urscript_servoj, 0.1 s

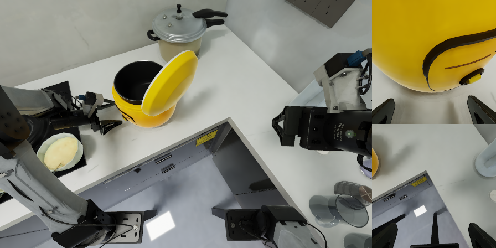R joints -3 53 74 -77 0 0, 202 -239 285, 55 -2 -83, -4 -100 -1, 92. L joints 29 128 76 -54 69 109, 376 261 55, 37 -86 -34, -92 -39 -2, 92. Camera 61 1 562, 46 -2 -89, -2 -100 1
servoj([-0.0543, 0.9259, 1.2910, -1.3508, -0.0074, -0.0030]) # right
rq_move(2) # right
servoj([0.5137, 2.2336, 1.3237, -0.9428, 1.2129, 1.8972]) # left
rq_move(0) # left

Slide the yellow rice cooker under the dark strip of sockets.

rq_move(1) # right
servoj([0.4563, 2.2515, 1.2750, -0.8137, 1.2764, 1.7924]) # left
